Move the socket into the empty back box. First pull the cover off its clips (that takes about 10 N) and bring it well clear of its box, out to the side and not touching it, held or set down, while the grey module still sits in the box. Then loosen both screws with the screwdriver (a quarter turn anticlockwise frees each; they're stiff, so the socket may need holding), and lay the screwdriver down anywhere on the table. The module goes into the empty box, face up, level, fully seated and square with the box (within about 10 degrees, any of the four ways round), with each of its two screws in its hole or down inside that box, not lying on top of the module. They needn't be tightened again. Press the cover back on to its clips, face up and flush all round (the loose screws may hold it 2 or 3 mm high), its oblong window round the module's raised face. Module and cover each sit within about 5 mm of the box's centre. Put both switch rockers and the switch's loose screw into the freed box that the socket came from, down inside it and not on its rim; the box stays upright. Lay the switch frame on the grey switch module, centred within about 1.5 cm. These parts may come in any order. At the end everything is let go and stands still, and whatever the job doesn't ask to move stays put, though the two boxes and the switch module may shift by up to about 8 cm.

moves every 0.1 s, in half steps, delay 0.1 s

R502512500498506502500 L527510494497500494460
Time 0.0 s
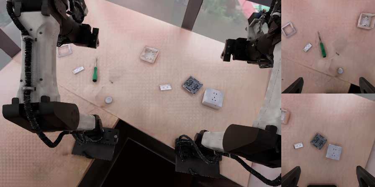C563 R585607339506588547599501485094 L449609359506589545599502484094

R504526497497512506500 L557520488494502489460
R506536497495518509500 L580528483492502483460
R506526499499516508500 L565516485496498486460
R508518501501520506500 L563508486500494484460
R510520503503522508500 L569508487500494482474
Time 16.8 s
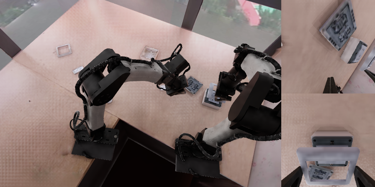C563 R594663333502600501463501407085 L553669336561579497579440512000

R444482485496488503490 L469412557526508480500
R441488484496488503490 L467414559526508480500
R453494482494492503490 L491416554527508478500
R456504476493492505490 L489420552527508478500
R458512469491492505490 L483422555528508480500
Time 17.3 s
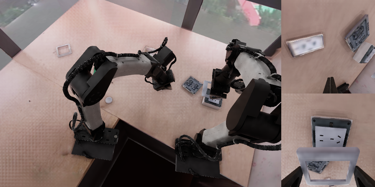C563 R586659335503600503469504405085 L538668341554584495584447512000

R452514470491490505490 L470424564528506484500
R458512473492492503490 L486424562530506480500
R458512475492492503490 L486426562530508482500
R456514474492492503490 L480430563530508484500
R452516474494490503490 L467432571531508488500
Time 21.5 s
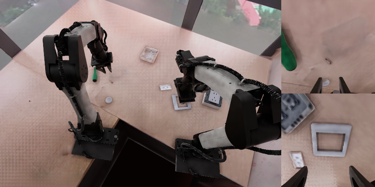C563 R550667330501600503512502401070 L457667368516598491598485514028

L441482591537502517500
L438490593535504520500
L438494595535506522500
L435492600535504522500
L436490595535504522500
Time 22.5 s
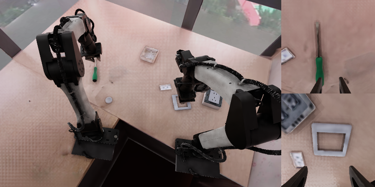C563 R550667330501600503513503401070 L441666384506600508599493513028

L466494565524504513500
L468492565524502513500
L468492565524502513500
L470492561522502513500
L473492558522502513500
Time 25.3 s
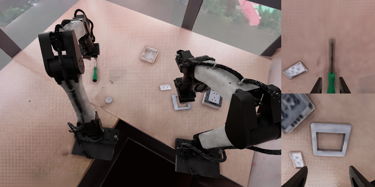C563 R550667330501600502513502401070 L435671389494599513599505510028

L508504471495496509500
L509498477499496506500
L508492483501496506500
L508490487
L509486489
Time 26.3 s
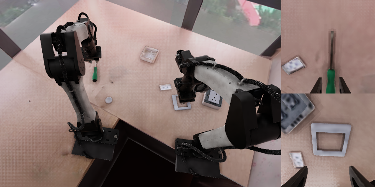C563 R550667330501600502513502401070 L436672386489599512599509512028

L499502496
L499504496
L499504496
L500504498
L500504498
L500502498
hold
L492512517
L484522532498500498500
L484522534
L487536526494500499500
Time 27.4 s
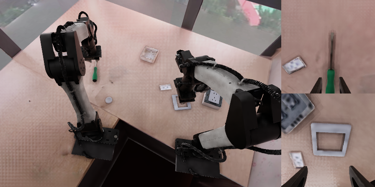C563 R550667330501600502513502401070 L435673388489599512599509512028

L489542511492500497500
L491544507490500497500
L491534509494500497500
L491528511494500497500
L492524513
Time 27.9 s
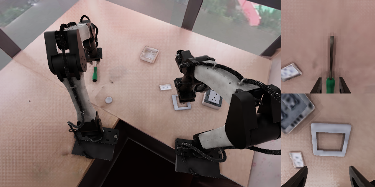C563 R550667330501600502513502401070 L435678388490599507599509512028

L491528511496500497500
L491532507494500497500
L491532507494500497500
L493532507494500497500
L493526509
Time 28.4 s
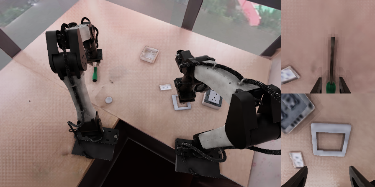C563 R550667330501600502513502401070 L435681387490599504599510512028

L493520511
L494516513
L494514513
L494514513
L495512509
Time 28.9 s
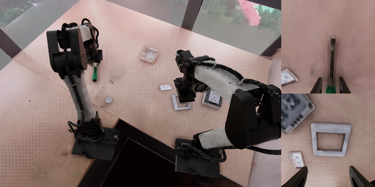C563 R550667330501600502513502401070 L434683388490599503599510513028

L497508504
L500508502
L502508500
L502506500
L502506498
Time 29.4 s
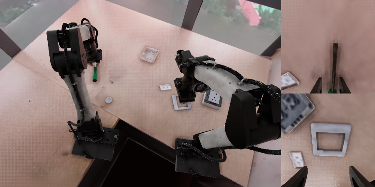C563 R550667330501600502513502401070 L434683388490599503599509512028

L500506498
L499506496
L501506496
L499506496
L501506496
L501506496
L501506496498500500471
L499506496498500500471
L497504494498500502489
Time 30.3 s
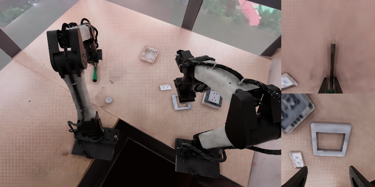C563 R550667330501600502513502401070 L434683389492600503599507512004

L497504494
L497504494
L497504494
L497504494
L497504494
L497504494
L497504494
L497504494
L497504494
L497504494
L497504494
L497504494
L497504494
L497504494
L497504494
L497504494
R500494498504498501474 L499478494
R500490498508496503474 L503452492
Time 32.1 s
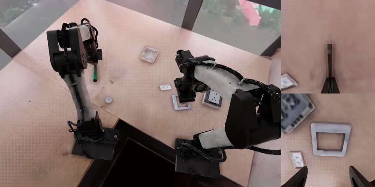C563 R550667330501600502513502401057 L434683389492600503599507512004

R498484498513496506487 L526440486496498497496
R496480497519494508500 L550428479495496493496
R495478495521492509500 L573428476497494490496
R495484495521490507500 L595430471496492486496
R494484499523488509500 L605426470498492484496
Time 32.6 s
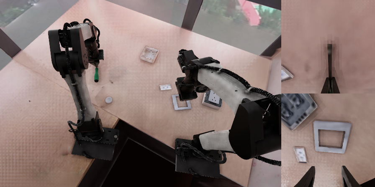C563 R549663329498600509514510401045 L441682385493600496599507512004

R494490503521490507500 L584426477502490484496
R493490505521490507500 L581426475504488483496
R491488509523490507500 L587428470504486483496
R491486507525488509500 L600430464502488482496
R491490509523490507500 L586436464500490482496
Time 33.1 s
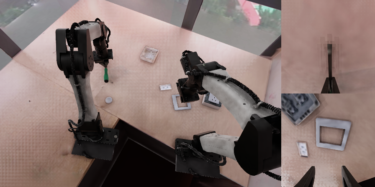C563 R549660327495598517518518403045 L455678382499600494599501515004

R491488509523490507500 L586440460498490482496
R489488511525490507500 L585442456496486482496
R489484510529488508500 L596440451493486481496
R489484511527488506500 L585440456496490482496
R490482513529488506500 L587440454495488480496
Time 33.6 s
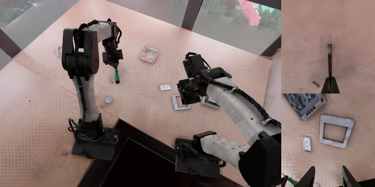C563 R548657326491596526521528406045 L470677378506599490598496518004

R488480514531486508500 L587438454495486480496
R487478512533486508500 L596438449493486479496
R488480514531486508500 L587438454495488480496
R486478516533486508500 L586438452493486481496
R486476516535484505500 L588438452491484481496
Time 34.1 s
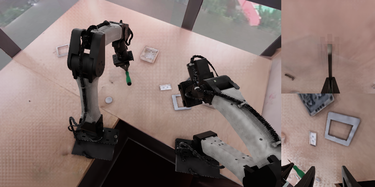C563 R548654325487592537525539411045 L484675373513598487597490523004

R486470516539484507500 L598436449491484479496
R486472518535486505500 L585436454493486481496
R485472520537484505500 L585434456493484481496
R482470518541482505500 L588432460493482479496
R482464518545480504500 L595430459493482479496
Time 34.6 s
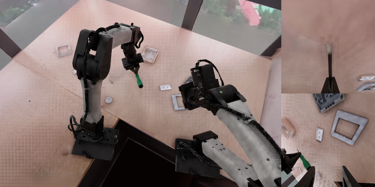C563 R546650324482586549530552420045 L497675367519597482595487530004

R482456518551480503500 L607428457491482477496
R483452520553478503500 L610428463491480477496
R485458522549480502500 L597430469493482477496
R483454522552480499500 L595436467489480479496
R481452523552480497500 L591442468487478480496
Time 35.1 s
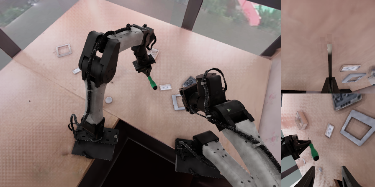C563 R545644323475573564538568437045 L513671361527594479591483537004

R483454522550482497500 L585446473489480481496
R489452526544488498500 L577452474490482483496
R494452527538494497500 L570458477490484485496
R494456527534496497500 L564458481492486485496
R495456525532498498500 L560456484494488485496
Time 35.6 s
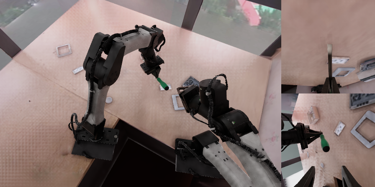C563 R542640321469565570545575451045 L523669357532592477587482546004

R497454527532500500500 L554456485496490486496
R497454527530500500500 L551456487496492486496
R497454527531500502500 L547458488496494486496
R497450527531500502500 L547458486496494486496
R495448525531500502500 L544458484496494486496
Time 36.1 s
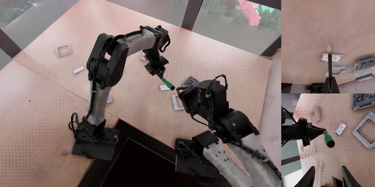C563 R542639321469563571547575454045 L528668356533591477585482550004

R495448525531500502500 L543458486496496486496
R497450527531502504500 L539458489498496486496
R500450528529502504500 L533458492498498486496
R500450528529502504500 L529460490498498486496
R500452528527502505500 L529460488498500486496
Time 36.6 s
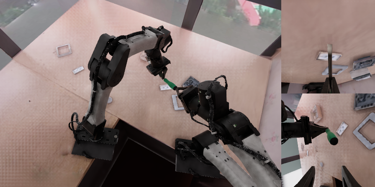C563 R541639321469562572548575455045 L530668355534591477584482552004

R497452527527502505500 L529460488498500486496
R497456527525502505500 L525462491500500488496
R497462523521502505500 L515468494501500492496
R498470518517502506500 L508474497501500494496
R498480512511502505500 L502478500
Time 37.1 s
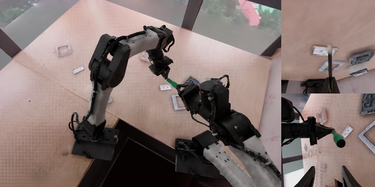C563 R541634323468555577547580463045 L534666354538589475583479552004

R499488508506502503500 L498482500
R501498504 L496484501
L496488501
R500506500 L496494499
R500506498 L496500499
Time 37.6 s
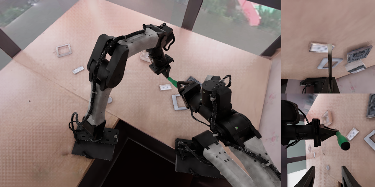C563 R541632324468552579546582466045 L534663354540589476582477552004

R500506498 L496504499
R500506498 L496504499
R500506498 L496504499
R500506498 L496504501
R500506498 L496504501
R500506498 L498504500
R500506498
R500506498
R500506498
R504532514498498500500
R508558527498496502500
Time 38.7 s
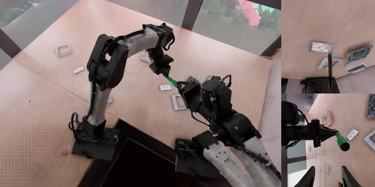C563 R541633325469552580545582465045 L534663354540589476582477552004

R506558527500494502500
R494552531504486503500
R487542540511480505500
R489532538513482504500
R476524544512482502500
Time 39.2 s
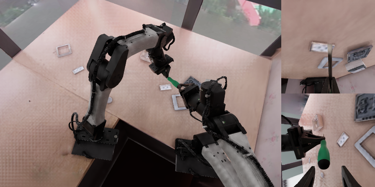C563 R546648331470555578543581460045 L533663355539589477582478552004

R466516547512484500500 L501500496
R466520549508488501500 L503500494
R472512534508490501500 L503500494
R477510527508492501500 L503500494
R481510523506494499500 L503500496
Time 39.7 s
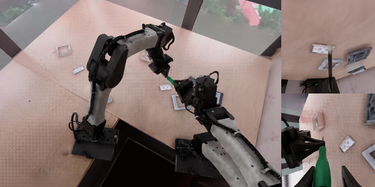C563 R542652338467553578544582463045 L533663355539589477582478552004

R483512522506496499500
R485506522506496499500
R487504520506498499500
R490506515
R488506518
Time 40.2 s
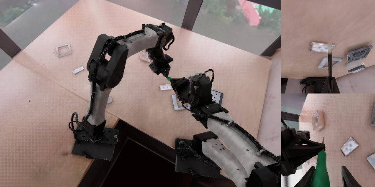C563 R539655342466553577545581464045 L534663354540589476582478552004

R490506517
R490502513
R491498509506498501500
R495498505
R496500503
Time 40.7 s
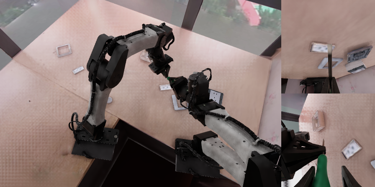C563 R539656344466552578545582465045 L533663354539589476582478552004

R496500501
R496502501
R496502501
R496502501
R498502498
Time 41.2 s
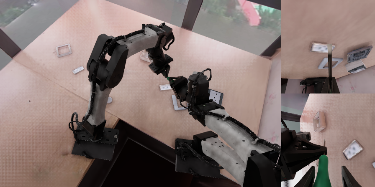C563 R538656345465551579545583466045 L533663354539589476582478552004

R498504498
hold
hold
hold
hold
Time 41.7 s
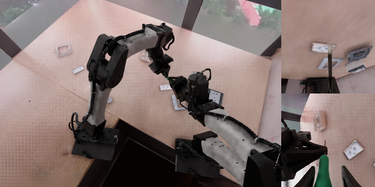C563 R538656345465551579545583467045 L533663354539589476582478552004

R500502498498500500460
R500502498498500500460
R503508496496500499476 L503496496
R505514493494500497480 L503494494
R505514493494500497480 L503494494
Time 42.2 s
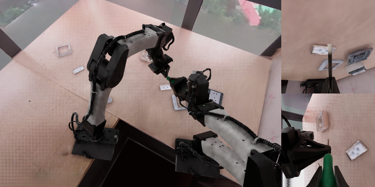C563 R537654345464549580544584469021 L533664355538590477583478552004

R505512493494500497480 L503494494
R503512494494500497490 L503496494
R503512494494500497490 L503496494
R503512494494500497490 L503496494
R503512494494500497490 L503496494
R501510496 L503496494
R501510494 L503496494
R501510496 L503496496
R503510496 L503496496
R503510496 L501496496
R501510496 L501496496
R501510496 L501496496
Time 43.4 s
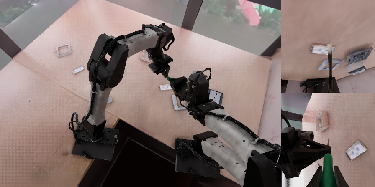C563 R537654345464549579545584468021 L533664355539589477583478552004

R501510496 L501496496
R501510496 L501498496
R501510496 L501496496
R501510496 L501496496
R501510496 L502498498
R501510496 L502498498
R501510496 L502498498
R501510496
R501510496
R501510496 L502498498500500500540
R501510496 L502498498500500500540
L495502507504498503532
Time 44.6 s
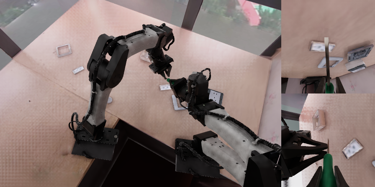C563 R538660342466558574548578460021 L536662351542586471583477551042

R494468519517500506490 L481508527511494509507
R493458525521502507490 L476510533513494510500
R493458525521500507490 L478512533513494510500
R493458525521500507490 L478512531513496510500
R493458525521500507490 L483512526513496510500
